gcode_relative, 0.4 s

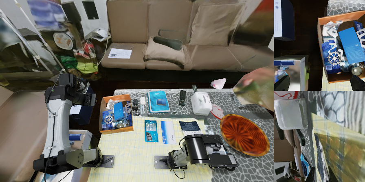R 145 -465 53, 87 -17 -46, -46 7 -89, 17. L 274 274 308, 46 1 -89, -1 -100 -1, 92. Camera -89 -45 838, 64 4 -77, 2 -100 -3

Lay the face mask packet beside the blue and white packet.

T1 G91 G1 X-41.4 Y9.1 Z2.1 A0.7 B0.1 C-0.3 S17.4
T2 G91 G1 X0.0 Y0.0 Z0.0 A0.0 B0.0 C0.0 S92.2
